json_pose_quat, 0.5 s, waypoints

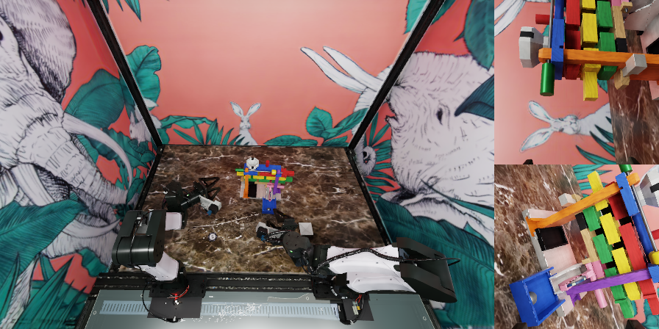R 212 -52 143, 88 38 -27, 41 -36 84, 60. L 351 181 160, 62 -78 -9, -13 1 -99, 59. Camera -129 56 874, 64 -1 -77, 1 -100 1
{"right": {"position": [0.212, -0.052, 0.143], "rotation": [0.191, 0.593, 0.533, 0.573], "gripper": 0.060}, "left": {"position": [0.351, 0.181, 0.160], "rotation": [0.194, -0.275, 0.685, -0.647], "gripper": 0.059}}

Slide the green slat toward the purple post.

{"right": {"rotation": [0.190, 0.593, 0.532, 0.574]}, "left": {"position": [0.342, 0.182, 0.157], "rotation": [0.189, -0.270, 0.691, -0.644], "gripper": 0.060}}
